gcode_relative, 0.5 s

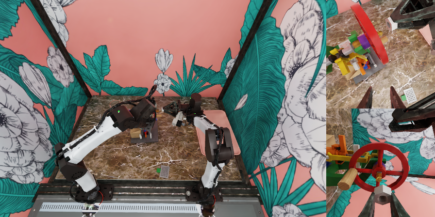R 388 -76 271, -6 100 0, -9 -1 100, 22. L 286 5 289, 52 -25 -82, -43 -90 1, 28. Camera -122 -60 910, 63 -1 -78, 1 -100 2

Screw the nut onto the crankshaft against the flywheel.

T1 G91 G1 X-0.5 Y3.8 Z0.1 A0.0 B0.0 C0.0 S0.0
T2 G91 G1 X0.0 Y0.0 Z0.0 A0.0 B0.0 C0.0 S27.5
